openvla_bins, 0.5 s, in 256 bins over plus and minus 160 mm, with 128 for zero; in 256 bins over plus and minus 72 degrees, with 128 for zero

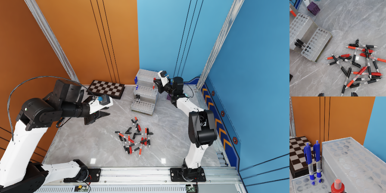R 76 -108 876, -68 -49 54, 72 -58 38, 10. L -170 66 565, 63 14 77, 26 89 -37, 28. Camera 878, 0 -65 -76

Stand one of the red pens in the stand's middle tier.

128 128 128 127 128 128 0 128 128 128 128 128 128 75
